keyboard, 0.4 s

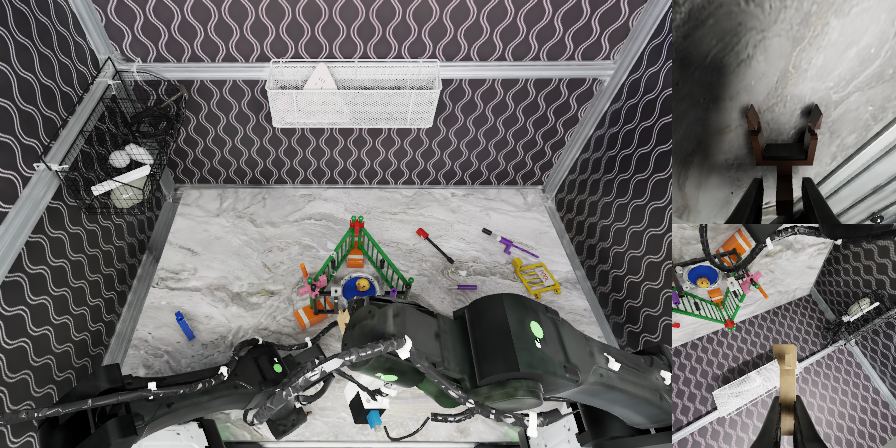R 26 484 251, -43 59 68, -87 -49 -13, 9. L -111 865 208, -1 100 0, 55 0 -83, 30. Camera 891, -1 78 63, 100 1 0

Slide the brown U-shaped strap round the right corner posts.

R> x9 L> x4
